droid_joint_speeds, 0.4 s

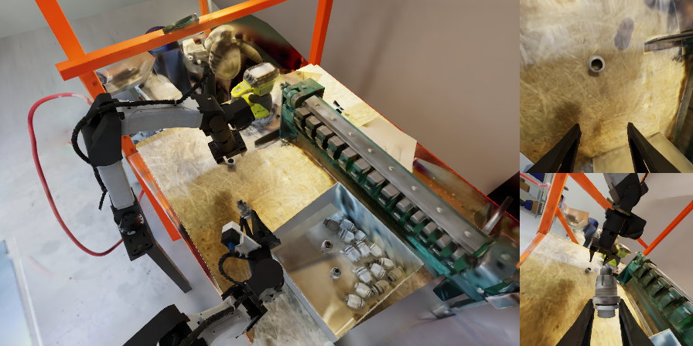R joints 12 84 24 60 -62 -35, 283 -20 205, 28 96 0, 79 -23 57, 31. L joints -2 100 79 -58 -3 -85, 365 222 122, 22 5 -98, 97 -13 21, 57. Camera 137 -301 875, 30 47 -83, 85 -52 1

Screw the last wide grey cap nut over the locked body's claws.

[0.00, 0.00, 0.00, 0.00, 0.00, 0.00, 1.00, 0.19, 0.34, 0.26, -0.11, 0.02, 0.08, 0.38]
